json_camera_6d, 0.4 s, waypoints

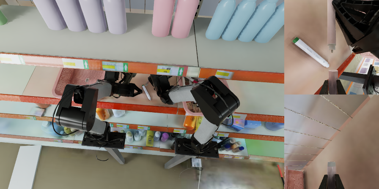R 71 -107 924, -13 -51 85, 55 67 49, 12. L -13 -15 878, 80 11 58, 59 1 -81, 13. Camera 844, 1 -48 -88
{"right": {"position": [0.071, -0.107, 0.924], "rotation": [0.822, -0.536, -0.191, 0.553, 0.673, 0.491], "gripper": 0.012}, "left": {"position": [-0.013, -0.015, 0.878], "rotation": [0.092, -0.994, 0.054, 0.587, 0.010, -0.809], "gripper": 0.013}}

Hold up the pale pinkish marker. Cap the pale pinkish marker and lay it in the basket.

{"right": {"position": [0.060, -0.102, 0.924], "rotation": [0.810, -0.570, -0.135, 0.551, 0.662, 0.509], "gripper": 0.000}, "left": {"position": [-0.013, -0.015, 0.879], "rotation": [0.053, -0.993, 0.106, 0.593, -0.054, -0.804], "gripper": 0.000}}
